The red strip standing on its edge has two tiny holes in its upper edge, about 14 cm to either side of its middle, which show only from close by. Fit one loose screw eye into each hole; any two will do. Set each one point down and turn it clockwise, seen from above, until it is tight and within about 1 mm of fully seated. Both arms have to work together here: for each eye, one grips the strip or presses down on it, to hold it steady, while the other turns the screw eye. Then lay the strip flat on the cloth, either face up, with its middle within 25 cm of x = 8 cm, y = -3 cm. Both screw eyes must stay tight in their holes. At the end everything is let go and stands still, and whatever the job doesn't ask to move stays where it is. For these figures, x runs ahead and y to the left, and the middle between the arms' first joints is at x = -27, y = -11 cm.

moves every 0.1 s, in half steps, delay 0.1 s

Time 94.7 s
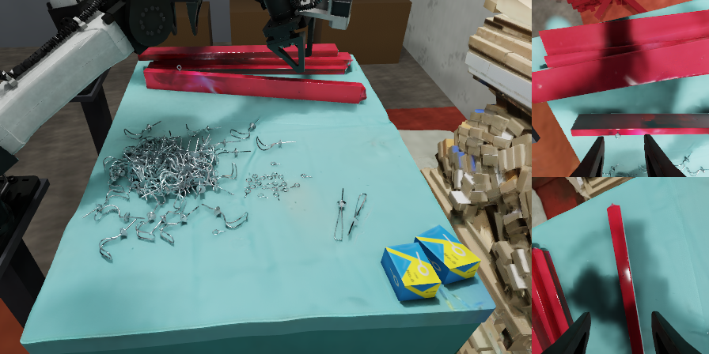C541 R521580425543590492472506404055 L459573442505600501600495498037

R577482483479486466500 L481512470492458505500
R571482487481488468500 L483514469492464505500
R569484489483488467500 L485514467492470505500
R559484488487492473500 L490510475494476503500
R551486487492494477500 L494512478494482503500
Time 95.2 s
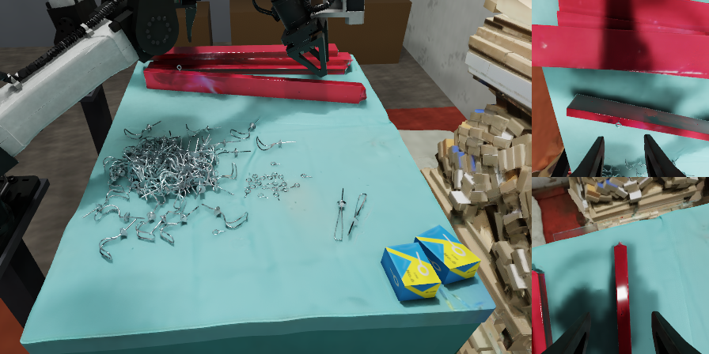C541 R529582424555583488481498402055 L457574437503600499598497518037

R543488488494496478500 L494516480496486502500
R535496483492498483500 L494518480496490502500
R519508472485500491500 L494520480496492502500
R518502474487500491500 L497518484496494502500
R516502476491500491500 L497518484496494502500
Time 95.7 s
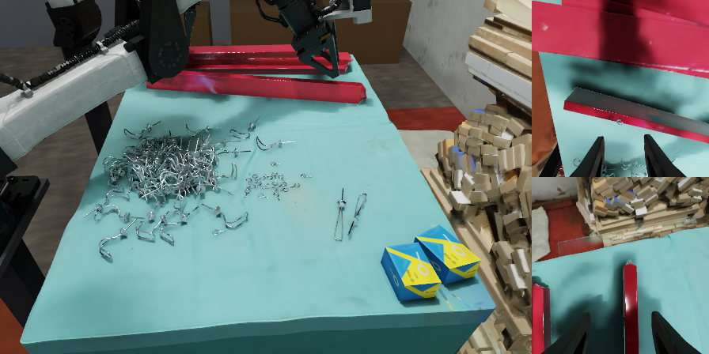C541 R533583425561579490484499401055 L457576435504600499597497523037

R516502476493502491500 L497518486496496502500
R516502478495502490500 L495516486
R516498478495502490500 L495512488
R516494480497502490500 L495510490
R516490480497502490500 L495510490
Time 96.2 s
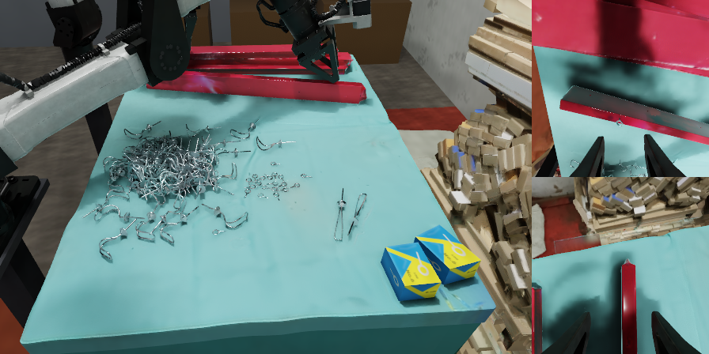C541 R534585424561579488484497401055 L457577434504600498597496524037

R514492483497502492500 L493508493
R509492489499500492500 L493508493
R504490496501498494500 L493506495
R500488502503498494500 L497504494
R498486504505496493500 L498502496
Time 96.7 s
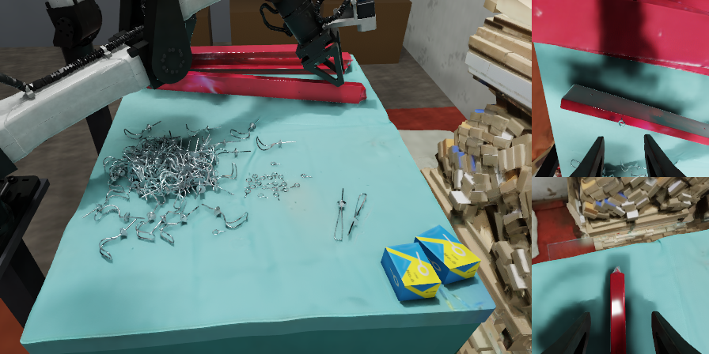C541 R536585421561577484482494402055 L456578433503600497597498524037

R498486504506498495500
R499486506506498495500
R498486504506498495500
R498486504506498495500
R500486504506498495500
R500486504506498495500
R500486504506498495500
R500486504506498495500
R500486504505498493500
R500486504506498495500
R500486502506498495500
R500486504506498495500
R500486504506498495500
R500486502506498495500
R500486502506498495500
R500486504505498493500
R502488502505498493500
R504484504504500496500
R509480507503500494500
R515478511503498492500
R521474512503498488500
R525472512503498486500
